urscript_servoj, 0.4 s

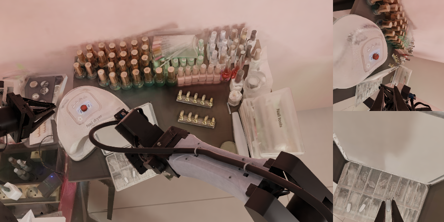R joints 46 110 71 -27 5 8, 319 75 55, 36 24 -90, 60 -80 2, 7. L joints 28 108 81 -52 58 -15, 400 282 167, 49 -69 -53, 32 -42 85, 12. Camera 42 36 823, 45 -4 -89, -9 -100 0
servoj([0.7964, 1.9160, 1.2433, -0.4648, 0.0957, 0.1335]) # right
rq_move(235) # right
servoj([0.4836, 1.8775, 1.4139, -0.9125, 1.0078, -0.2563]) # left
rq_move(221) # left

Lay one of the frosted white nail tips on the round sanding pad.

servoj([0.7108, 1.7531, 1.0730, -0.4392, 0.2171, 0.2481]) # right
rq_move(249) # right
